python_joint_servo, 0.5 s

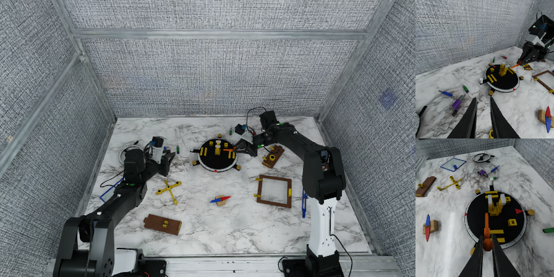R joints 13 125 99 -40 -50 -56, 450 -68 112, 8 80 -59, 99 -14 -6, 14. L joints -3 77 33 23 29 6, 381 203 176, 80 -52 -31, -53 -85 8, 23. Camera -119 60 885, 63 0 -78, -1 -100 0
right.servo_j([0.225, 2.186, 1.728, -0.696, -0.872, -0.976])
right.gripper.move(0.014)
left.servo_j([-0.046, 1.345, 0.582, 0.398, 0.502, 0.102])
left.gripper.move(0.023)

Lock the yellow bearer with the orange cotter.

right.servo_j([0.202, 2.307, 1.684, -0.534, -0.945, -1.047])
right.gripper.move(0.000)
left.servo_j([0.040, 1.380, 0.518, 0.398, 0.591, 0.276])
